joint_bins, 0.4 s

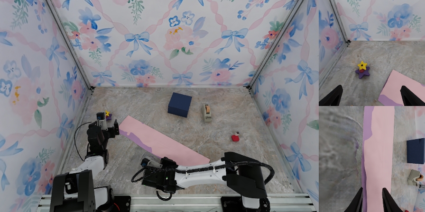R joints 81 111 68 -34 47 5, 180 50 59, 75 3 -66, 63 -34 69, 30. L joints 9 70 17 37 4 4, 357 352 142, 96 9 -27, 8 -100 -4, 92. Camera -123 75 874, 63 0 -78, 1 -100 0

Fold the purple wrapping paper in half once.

127 116 153 95 115 132 82 128 128 128 128 128 128 255
